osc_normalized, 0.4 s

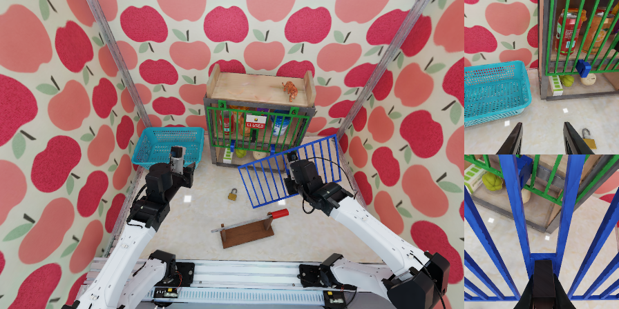R 317 -180 215, 74 0 -67, 23 -94 25, 17. L 318 230 284, 91 -22 -34, -24 -97 0, 41. Camera -94 55 867, 62 1 -78, 2 -100 0

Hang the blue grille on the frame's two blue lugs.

[0.072, 0.343, -0.080, 0.187, -0.190, -0.101, 1.00, 0.000, 0.000, 0.000, 0.000, 0.000, 0.000, 0.11]
